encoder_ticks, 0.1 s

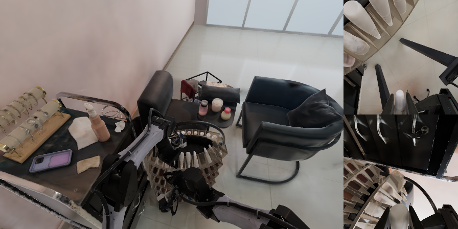R joints 38 74 24 23 -9 -97, 269 18 390, 59 68 -44, 26 36 90, 22. L joints -28 122 109 -81 24 14, 317 -17 396, -24 -32 -92, -62 -68 40, 14. Camera -58 2 1111, 70 -2 -71, -5 -100 -2
2485,2888,2319,2309,1947,949,22,1726,3433,3291,1122,2319,2211,14

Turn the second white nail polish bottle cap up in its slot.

2485,2888,2319,2309,1947,949,18,1726,3433,3291,1122,2319,2211,6
